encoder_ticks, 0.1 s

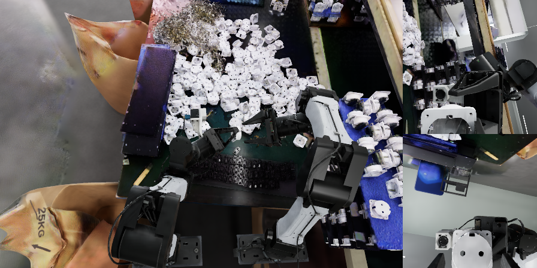R joints -15 108 81 -87 -62 50, 315 -91 273, 5 90 -42, -98 -4 -20, 53. L joints -15 87 22 66 47 -80, 311 -49 292, 47 -88 1, -19 -8 98, 8. Camera -19 59 982, 43 -2 -90, -4 -100 0
1872,3278,2973,1055,1341,2620,53,1880,3037,2300,2799,2586,1142,8

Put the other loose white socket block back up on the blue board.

1893,3274,2962,1081,1328,2639,54,1880,3037,2300,2799,2586,1142,4
